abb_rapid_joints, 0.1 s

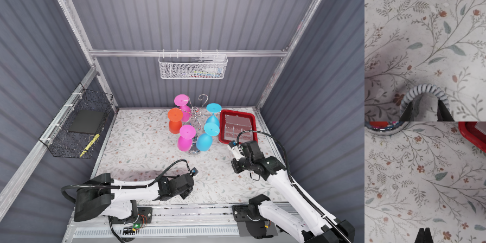R joints 20 51 42 -50 -2 -4, 213 -221 128, 46 22 -86, 42 -91 -1, 0. L joints -72 77 34 -14 -13 -18, 131 19 47, 38 -45 -81, -77 -64 0, 23. Camera -126 54 878, 64 -1 -77, -2 -100 0
T_ROB_R: MoveAbsJ [19.7,51.5,42.1,-50.4,-2.4,-4.1], vmax, fine, tool0;
T_ROB_R: g_MoveTo 0.0;
T_ROB_L: MoveAbsJ [-72.0,77.1,34.1,-13.6,-12.6,-18.0], vmax, fine, tool0;
T_ROB_L: g_MoveTo 22.6;

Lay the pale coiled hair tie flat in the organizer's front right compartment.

T_ROB_L: MoveAbsJ [-71.8,77.4,34.2,-13.9,-12.7,-17.8], vmax, fine, tool0;
T_ROB_L: g_MoveTo 27.9;
